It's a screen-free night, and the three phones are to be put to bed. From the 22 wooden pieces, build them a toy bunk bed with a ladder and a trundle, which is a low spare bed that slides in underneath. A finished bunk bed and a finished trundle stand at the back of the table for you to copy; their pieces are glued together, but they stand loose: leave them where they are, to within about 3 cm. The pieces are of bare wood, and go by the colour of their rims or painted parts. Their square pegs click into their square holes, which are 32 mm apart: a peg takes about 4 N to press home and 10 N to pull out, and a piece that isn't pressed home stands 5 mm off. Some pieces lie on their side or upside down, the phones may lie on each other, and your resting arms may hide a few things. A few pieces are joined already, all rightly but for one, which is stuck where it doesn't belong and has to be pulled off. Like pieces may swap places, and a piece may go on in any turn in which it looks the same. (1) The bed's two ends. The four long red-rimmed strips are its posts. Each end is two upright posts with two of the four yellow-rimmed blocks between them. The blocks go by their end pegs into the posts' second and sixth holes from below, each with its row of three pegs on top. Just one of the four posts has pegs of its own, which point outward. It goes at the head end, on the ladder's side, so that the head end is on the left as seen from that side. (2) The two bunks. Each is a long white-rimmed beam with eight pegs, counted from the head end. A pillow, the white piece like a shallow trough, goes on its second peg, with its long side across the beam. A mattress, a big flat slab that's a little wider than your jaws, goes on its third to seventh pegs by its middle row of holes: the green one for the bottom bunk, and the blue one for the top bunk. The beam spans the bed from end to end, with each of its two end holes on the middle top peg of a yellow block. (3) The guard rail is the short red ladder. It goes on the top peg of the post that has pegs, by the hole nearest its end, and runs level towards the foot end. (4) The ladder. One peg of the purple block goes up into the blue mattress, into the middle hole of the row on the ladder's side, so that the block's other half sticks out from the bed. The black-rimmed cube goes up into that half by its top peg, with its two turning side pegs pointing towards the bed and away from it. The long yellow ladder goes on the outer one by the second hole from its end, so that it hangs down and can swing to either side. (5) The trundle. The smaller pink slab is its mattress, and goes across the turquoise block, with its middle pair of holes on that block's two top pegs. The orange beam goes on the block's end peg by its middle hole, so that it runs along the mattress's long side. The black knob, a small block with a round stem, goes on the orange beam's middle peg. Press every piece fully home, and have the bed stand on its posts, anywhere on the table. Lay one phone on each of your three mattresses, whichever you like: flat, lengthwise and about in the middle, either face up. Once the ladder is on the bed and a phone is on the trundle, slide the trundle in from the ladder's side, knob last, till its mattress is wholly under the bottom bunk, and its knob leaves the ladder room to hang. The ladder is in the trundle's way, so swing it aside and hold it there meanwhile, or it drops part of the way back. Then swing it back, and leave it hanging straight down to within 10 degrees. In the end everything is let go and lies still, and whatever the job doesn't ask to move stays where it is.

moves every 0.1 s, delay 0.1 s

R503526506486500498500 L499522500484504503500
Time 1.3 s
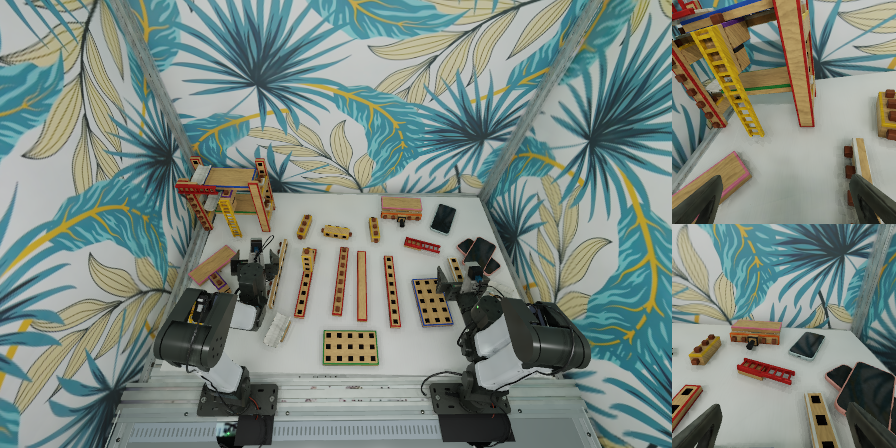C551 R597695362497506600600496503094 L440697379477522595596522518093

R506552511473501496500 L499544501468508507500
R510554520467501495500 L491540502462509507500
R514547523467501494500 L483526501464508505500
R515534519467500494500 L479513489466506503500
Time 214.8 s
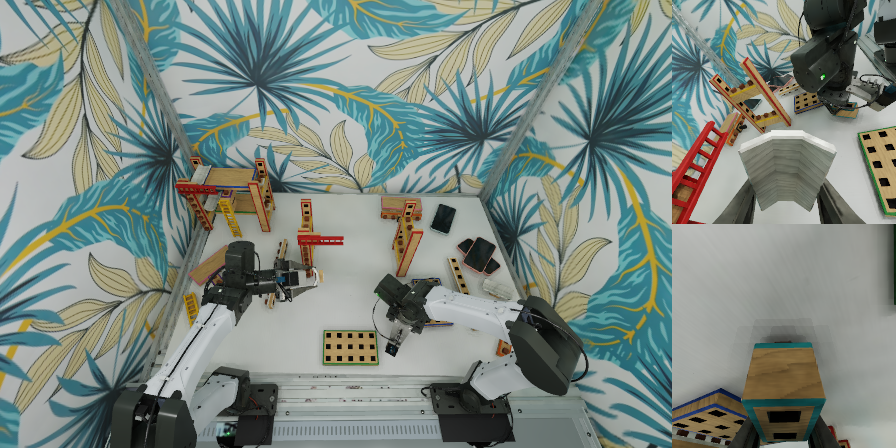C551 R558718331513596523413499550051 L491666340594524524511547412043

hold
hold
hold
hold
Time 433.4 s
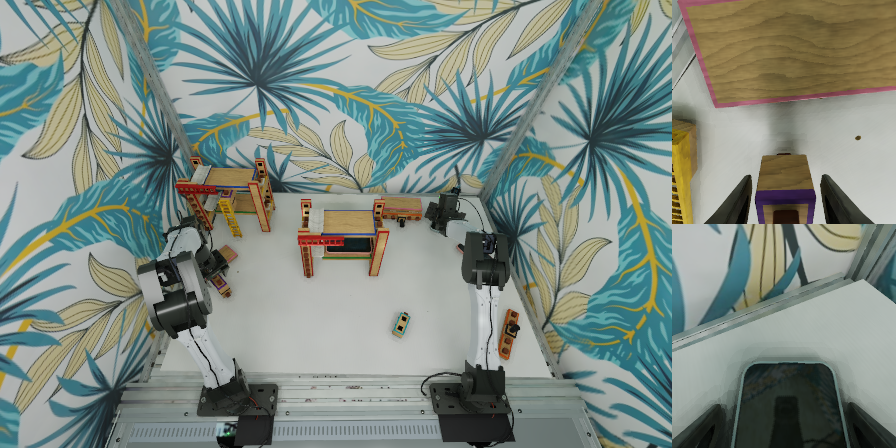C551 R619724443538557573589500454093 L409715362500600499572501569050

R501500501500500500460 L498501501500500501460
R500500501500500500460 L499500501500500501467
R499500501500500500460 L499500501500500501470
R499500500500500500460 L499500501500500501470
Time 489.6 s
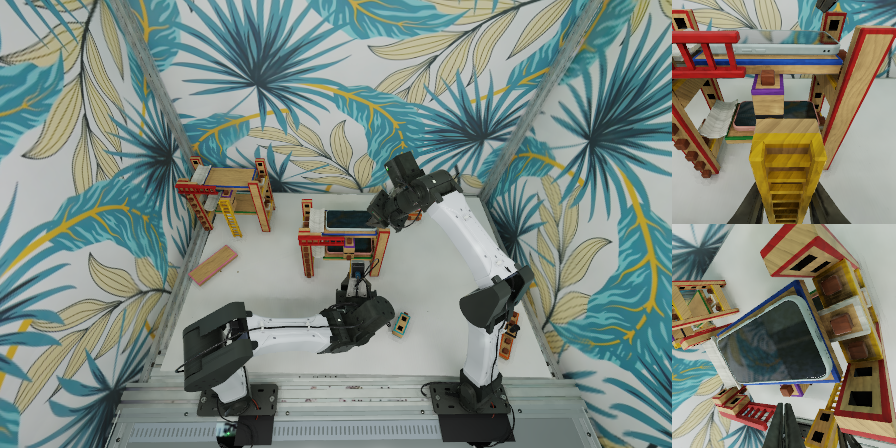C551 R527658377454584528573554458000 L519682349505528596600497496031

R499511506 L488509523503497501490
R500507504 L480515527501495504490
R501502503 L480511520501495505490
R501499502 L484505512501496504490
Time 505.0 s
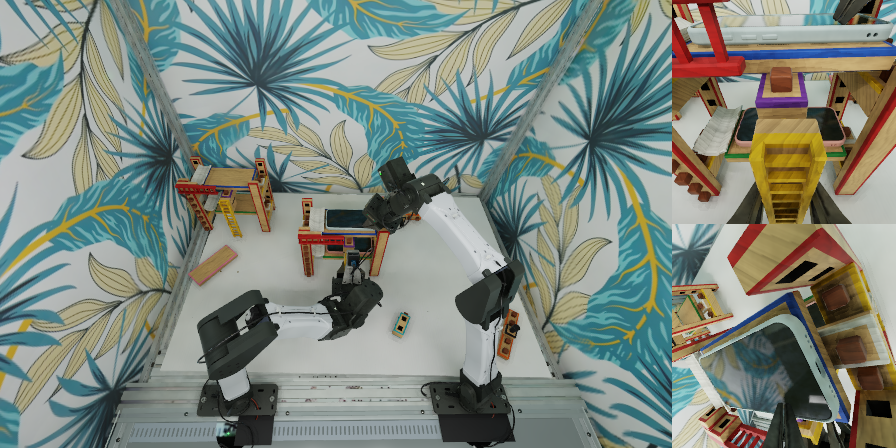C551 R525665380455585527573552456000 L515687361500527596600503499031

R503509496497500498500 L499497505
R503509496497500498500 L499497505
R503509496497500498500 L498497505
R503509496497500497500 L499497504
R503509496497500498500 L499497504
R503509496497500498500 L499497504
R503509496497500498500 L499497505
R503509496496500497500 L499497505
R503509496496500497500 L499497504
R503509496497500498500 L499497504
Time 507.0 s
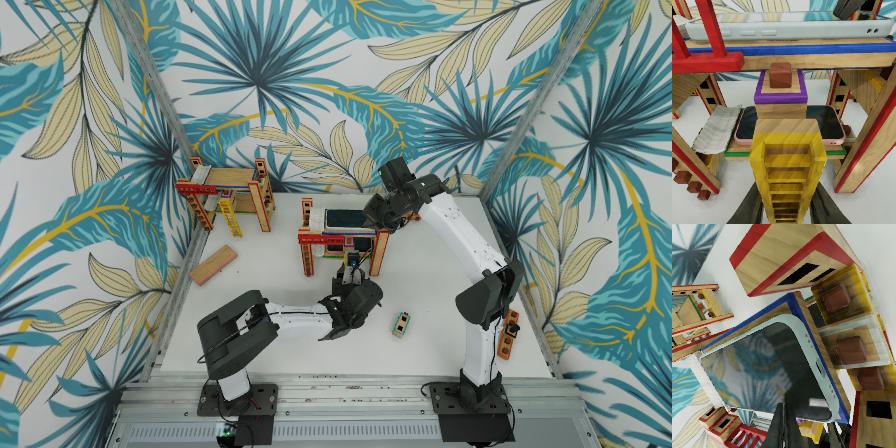C551 R525665380455585527573552456000 L515688361500527596600503500031

R503509496496500498500 L500499493
R503509496497500498500 L500499493
R503509496497500498500 L499499494
R503509496497500498500 L499499496
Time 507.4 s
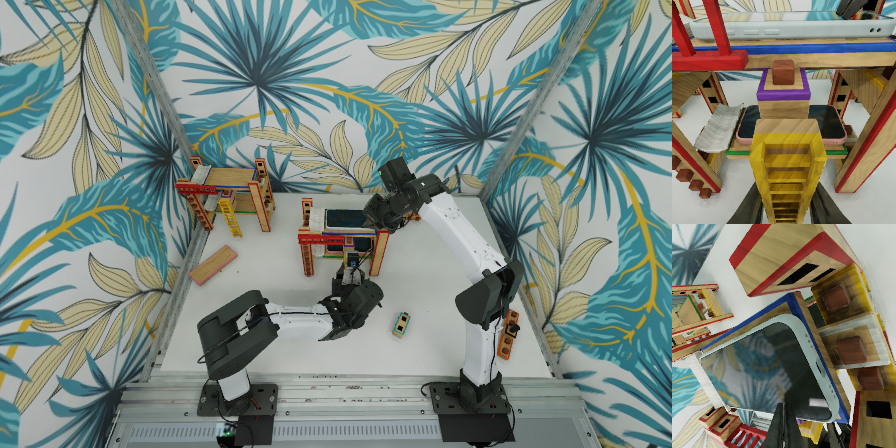C551 R525665380455585527573552456000 L514688360498527596600503501031

R503510496496500497500 L501499496
R503509496497500498500 L502499496
R503509496497500498500 L501499497
R503509496496500497500 L500499498
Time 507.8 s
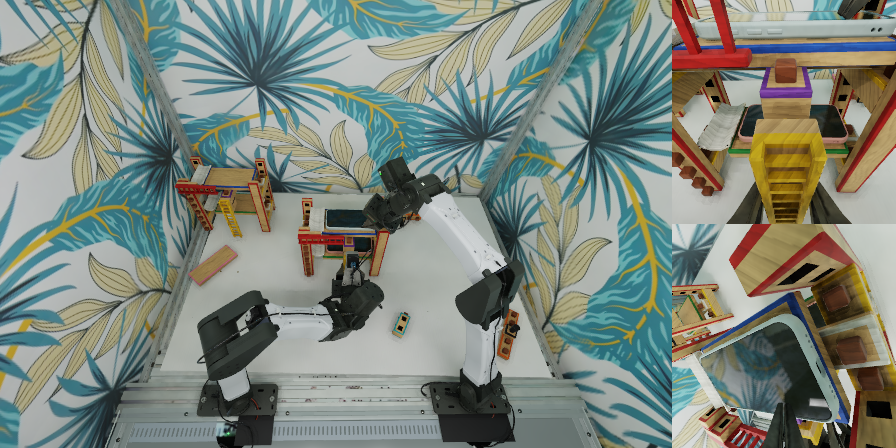C551 R525665380455585527573552456000 L514687359498527596600503501031

R503509496496500497500
R503509496497500498500 L500502499
R503509496497500498500 L500503500
R503509496497500498500 L500502500
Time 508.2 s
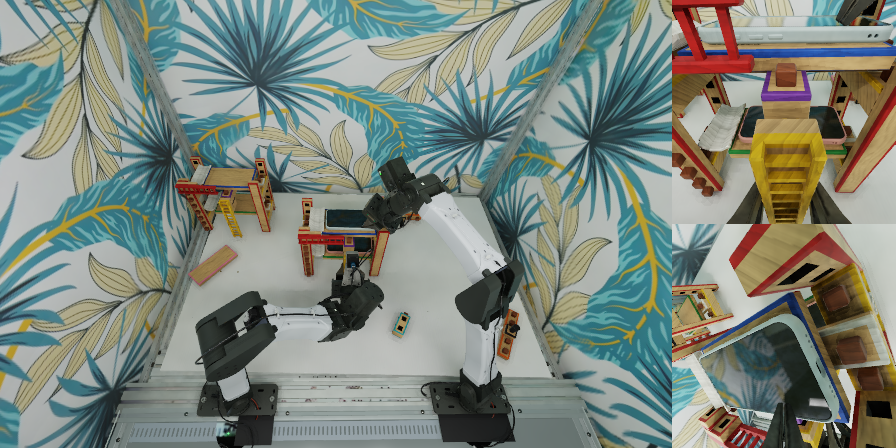C551 R525665380455585527573552456000 L514687359498527596600502501031

R503509496497500498500 L500502500
R503509496497500498500
R503509496497500497500
R503509496497500498500
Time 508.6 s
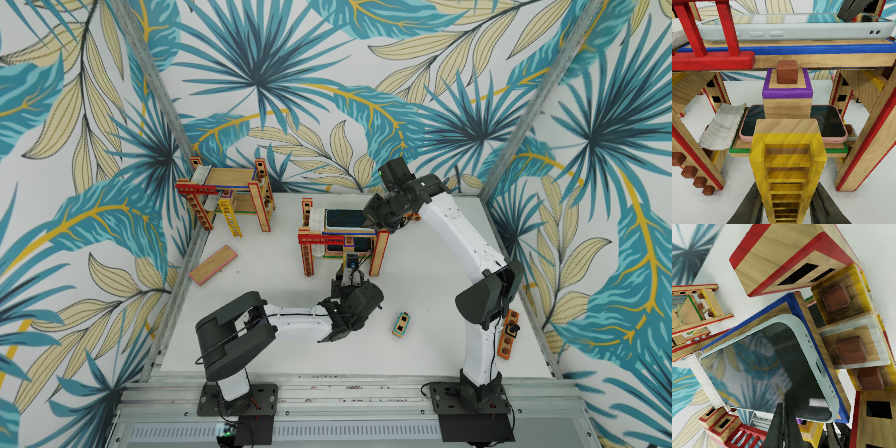C551 R525665380455585527573552456000 L514687359498527596600503501031

R503509496497501498500
R503509496497500497500 L499501492
R503509496496500497500 L497501484499499500490
R503509496496500497500 L497500485
R503509496496500497500 L496497485
R503509496497500498500 L493497487501498499490
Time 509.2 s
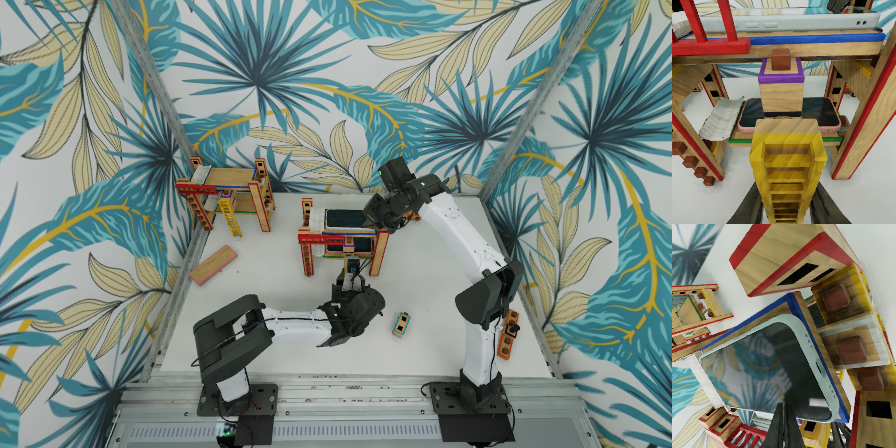C551 R525665380455585527573552456000 L514688355500528596600502499031

R503509496497500498500 L493498486
R503509496497500498500 L494498490
R503509496497500498500 L497497492
R503509496497500498500 L498496493501499499490
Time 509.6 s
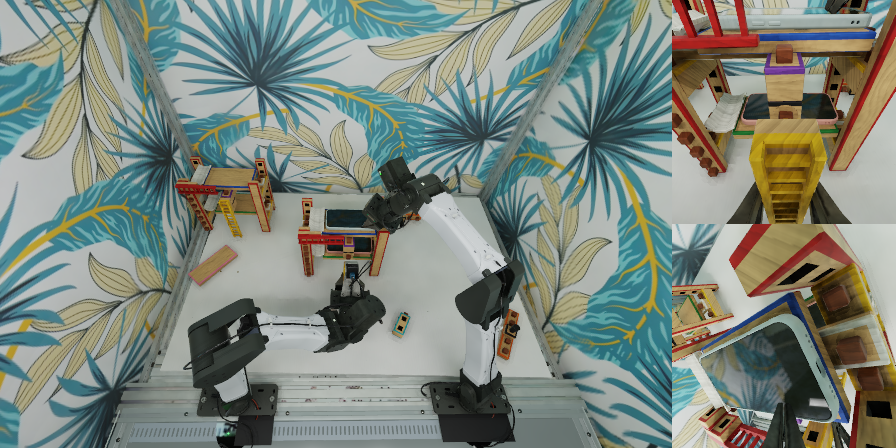C551 R525665380455585527573552456000 L514688351500528596600502499031

R503510496497500498500 L499496492
R503509496497500498500 L499495491501500499490
R503509496496500498500 L499495491
R503509496496500497500 L498496493501499499490
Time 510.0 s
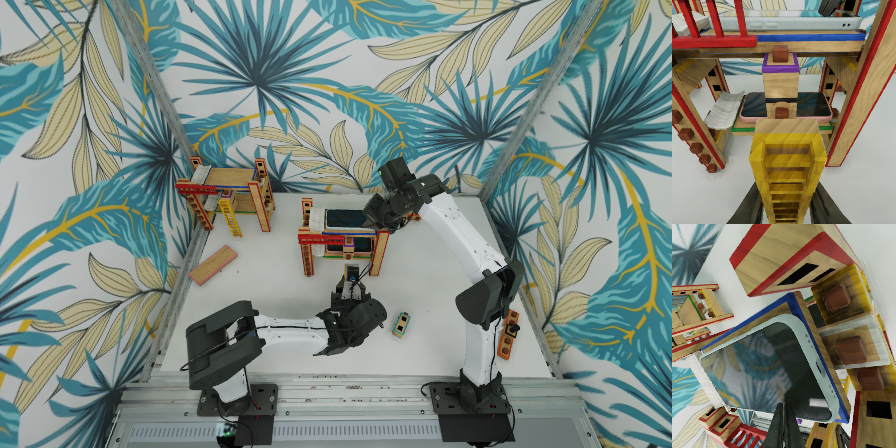C551 R525665380455585527573552456000 L515687349503528596600501497031

R503509496496500497500 L497497496
R503509496496500497500 L496498499
R503509496497500498500 L495498500
R503509496497500498500 L496498499
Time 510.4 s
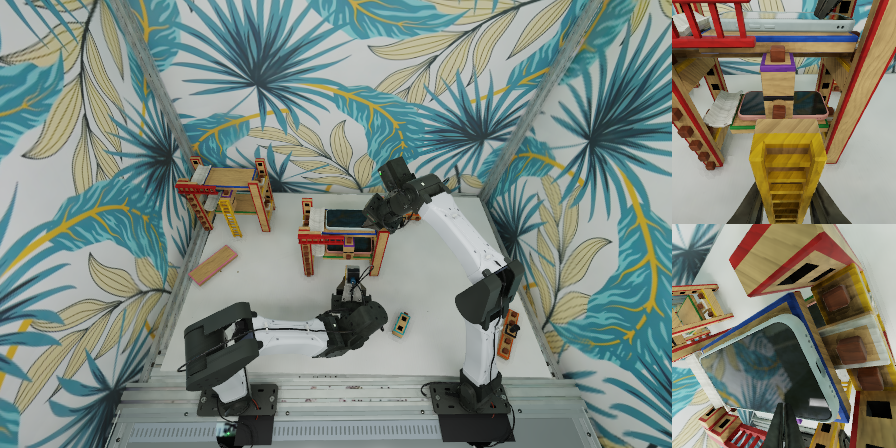C551 R525665380455585527573552456000 L515686348503528596600500497031

R503509496497500498500 L496498499
R503509496497500498500 L498499500
R503509496497500498500
R503509496497500498500
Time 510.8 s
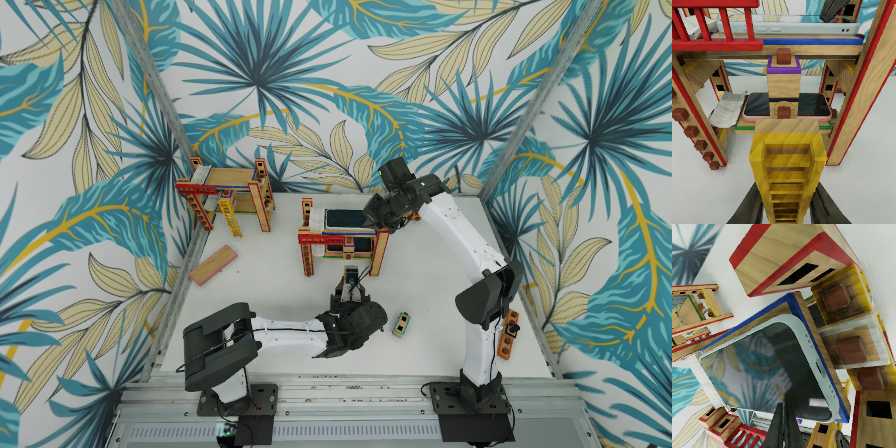C551 R525665380455585527573552456000 L514686348501527596600500499031

R503509496497500498500
R503509496497500498500
R503509496496500498500
R503509496496500498500
R503509496497500498500
R503509496497500498500 L502500507500501502490
R503509496496500497500 L503499514501502504490
R503509496496500497500 L504499514501502504490
R503509496497500498500 L504501517500502504490
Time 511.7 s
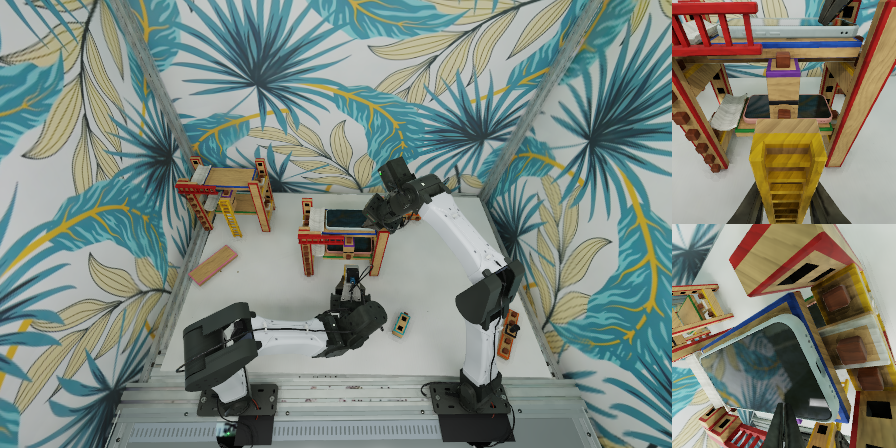C551 R525665380455585527573552456000 L514685349501526597600502499031

R503509496497500498500 L505503517499502504490
R503509496497500498500 L506504518499502503490
R503510496497500498500 L507502514
R503509496497500498500 L508500513
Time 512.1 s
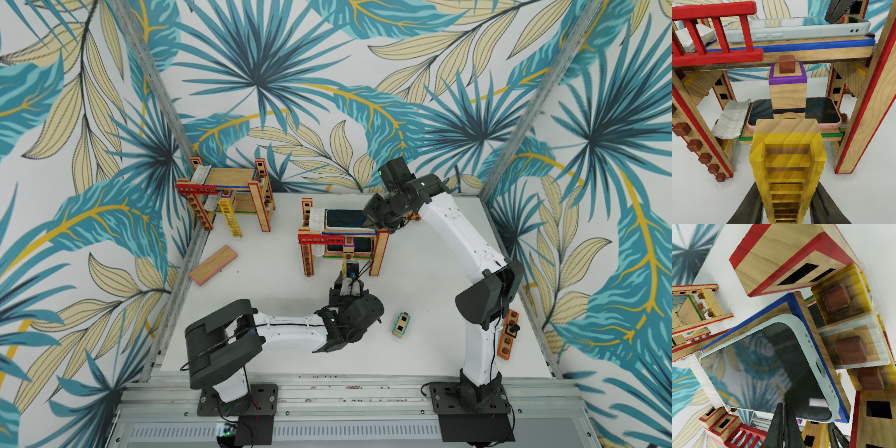C551 R525665380455585527573552456000 L512686353499526597600507499031

R503509496497500498500 L508498513500501499490
R503509496496500497500 L507499515
R503509496496500497500 L506500516500500500490
R503509496496500497500 L506500515
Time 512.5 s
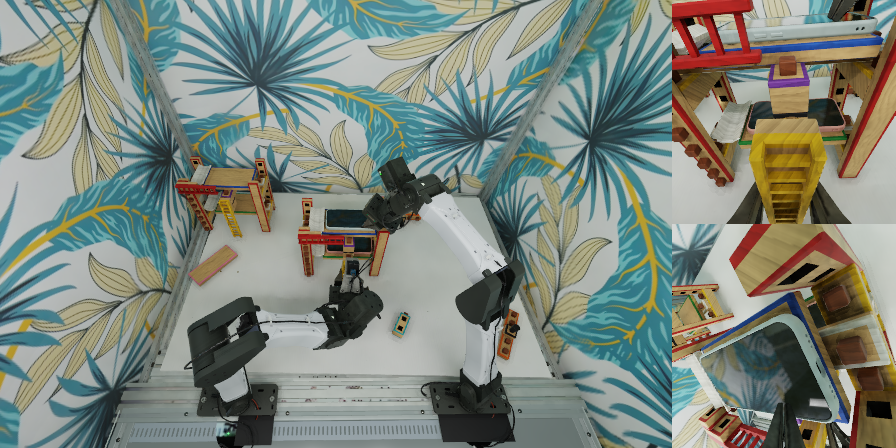C551 R525665380455585527573552456000 L512687355498526597600508500031

R503509496497500498500 L507499512
R503509496497500498500 L508498509
R503509496497500498500 L509497508
R503509496497500498500 L509497508
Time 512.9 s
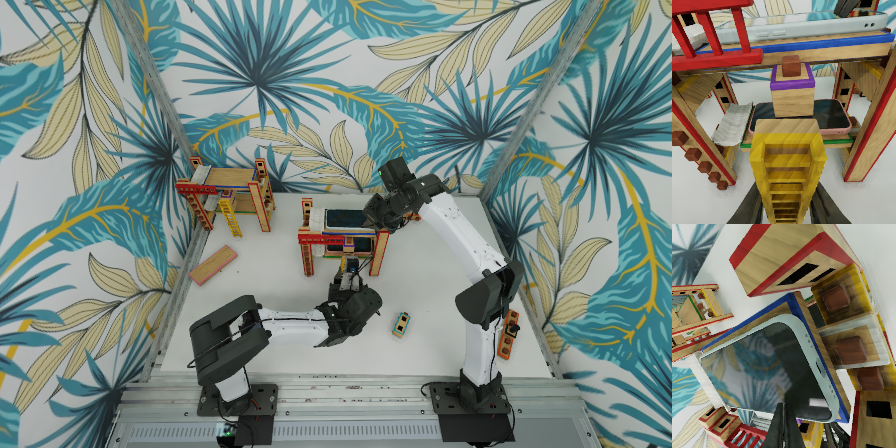C551 R525665380455585527573552456000 L512687356497526597600509500031

R503509496497500498500 L509497508
R503509496497500498500 L508498507
R503509496497500498500 L507499506
R503509496497500498500 L504500503
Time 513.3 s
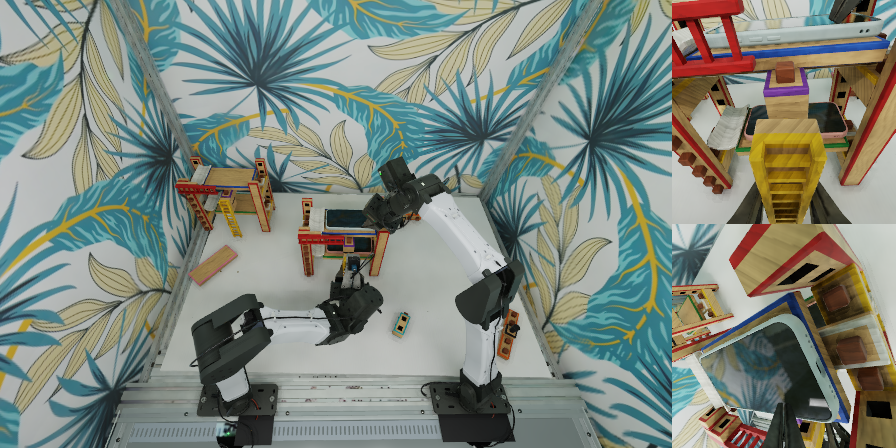C551 R525665380455585527573552456000 L513686358499526597600508499031

R503509496496500497500 L502500502
R503509496497500498500
R503509496497500498500
R503509496497500498500
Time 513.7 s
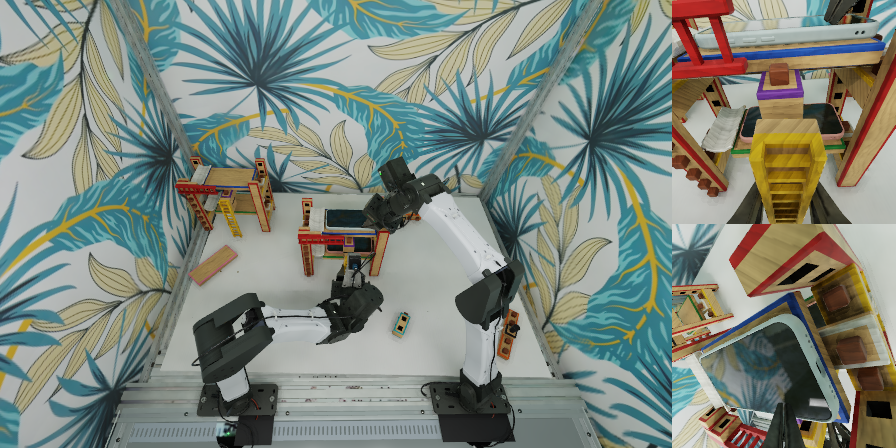C551 R525665380455585527573552456000 L514686358500526597600507498031

R503510496496500497500
R503509496496500498500 L500500503
R503509496497500498500 L499500506
R503509496497500498500 L499500506
R503509496496500497500 L500499504
R503509496496500497500
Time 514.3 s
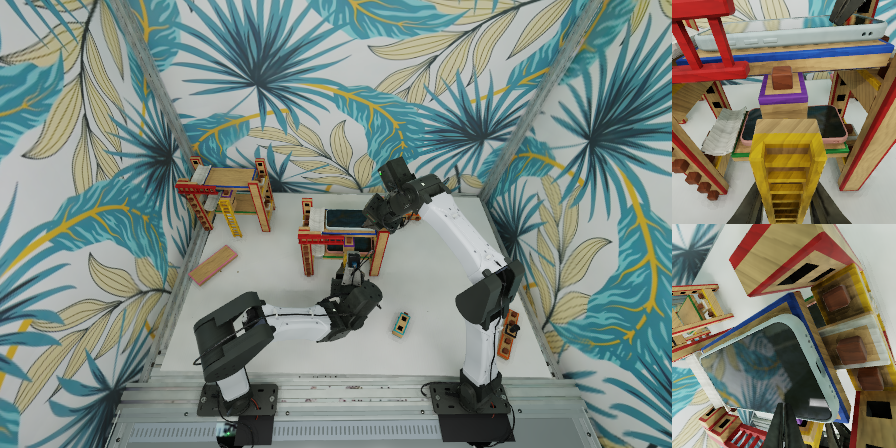C551 R525665380455585527573552456000 L514686360499526597600507499031

R503509496497500498500
R503509496497500498500
R503509496497500498500
R503509496497500498500
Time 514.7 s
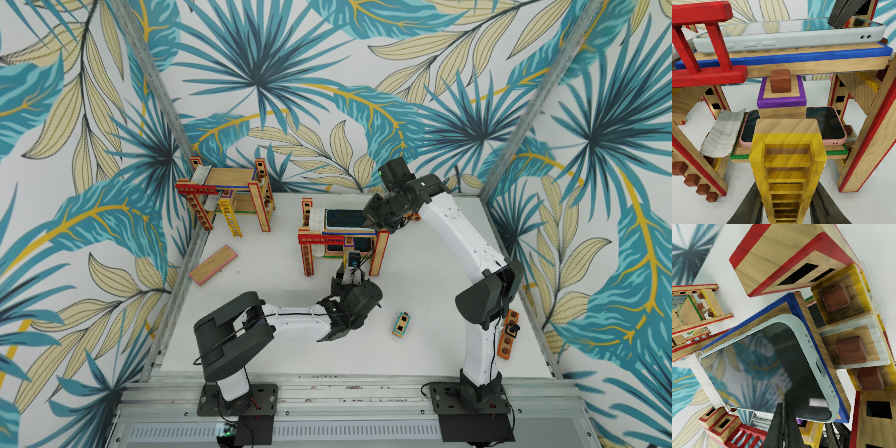C551 R525665380455585527573552456000 L514686360499526597600507499031

R503509496497500498500
R503509496497500498500
R503509496497500498500
R503509496496500497500
R503509496496500497500
R503509496497501498500
R503509496497500498500
R503509496497500498500
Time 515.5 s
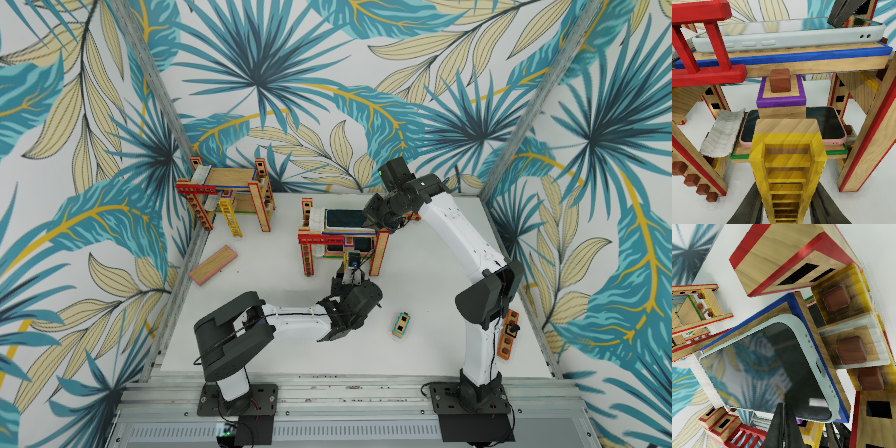C551 R525665380455585527573552456000 L514686360499526597600507499031

R503509496496500497500
R503509496496500497500
R503509496496500498500 L500501501
R503509496497500498500 L501501502
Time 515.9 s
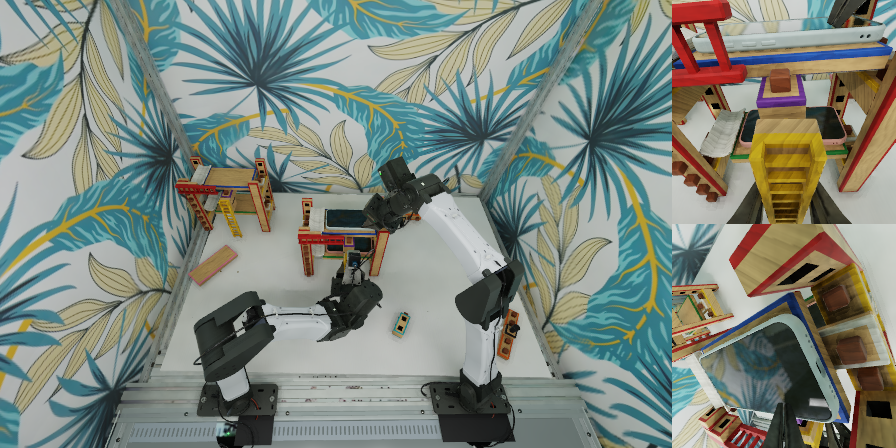C551 R525665380455585527573552456000 L514686360499526597600507499031

R503509496497500498500 L501501503
R503509496497500498500 L500501504
R503509496497500498500 L499499504
R503509496497500498500 L499499503
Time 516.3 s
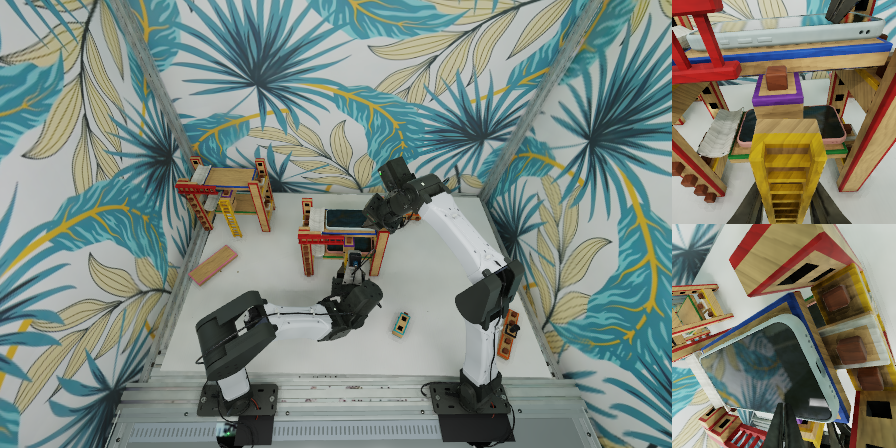C551 R525665380455585527573552456000 L514687360500526596600507498031

R503509496497500498500 L499499502
R503509496497500498500 L499499502
R503510496497500498500 L499499502
R503509496497500498500 L499499502
R503509496496500498500 L499499502
R503509496496500497500 L499499502
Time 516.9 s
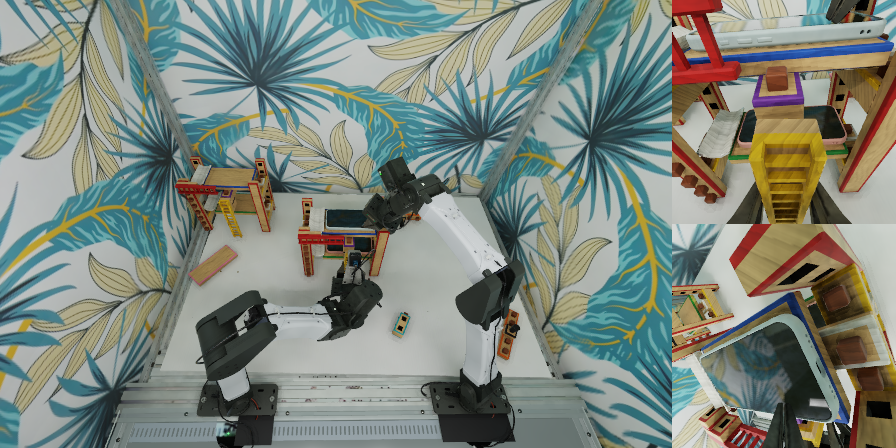C551 R525665380455585527573552456000 L514687360500526596600508498031

R503509496496500497500 L499499502
R503509496496500497500 L499499502
R503509496497500498500 L499499501
R503509496497500498500 L499498501
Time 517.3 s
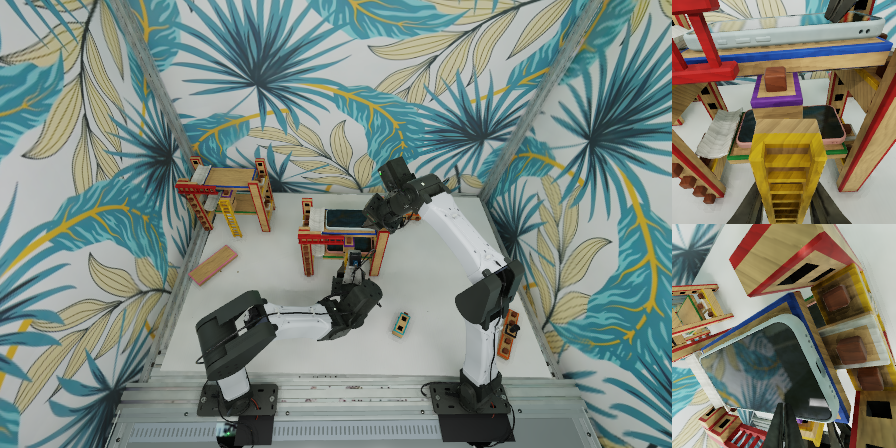C551 R525665380455585527573552456000 L515687361500527596600508498031

R503509496497500498500 L498498501
R503509496497500498500 L499499501
R503509496497500498500 L498498501
R503509496497500498500 L497496501
R503509496496500498500 L497497501
R503509496497500498500 L497497501
R503509496497500498500 L497497500
R503509496497500498500 L497497501
R503509496497500498500 L497497501
R503509496496500497500 L497497501
R503509496496500497500 L498497500
R503509496496501498500 L498497500
R503509496497500498500 L498497500
R503509496497500498500 L497497500
